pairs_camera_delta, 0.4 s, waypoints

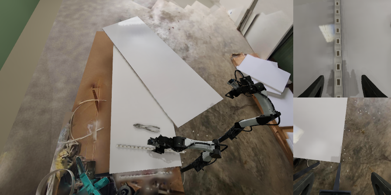R 736 -45 1299, -30 14 94, 78 -53 33, 94. L 51 375 1122, -65 33 68, 12 -85 52, 62. Camera 1402, 0 -52 -85

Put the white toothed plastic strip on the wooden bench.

L: position x=-14 y=+31 z=+33 rotation rx=-0.5 ry=+3.1 rz=-4.3 grip=-1
